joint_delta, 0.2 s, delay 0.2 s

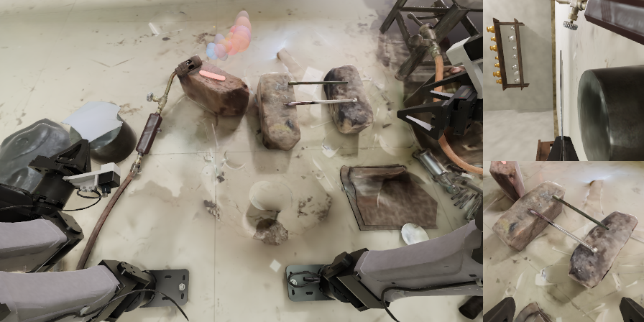R joints -47 102 95 -79 -51 -86, 329 -368 222, 60 51 -62, 64 -77 -1, 91. L joints 49 92 14 68 59 97, 298 344 125, 98 -17 -11, -11 0 -99, 1. Camera 54 1 555, 41 -3 -91, -3 -100 2

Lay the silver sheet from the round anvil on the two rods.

R500500500500500500501 L305223448231301482499
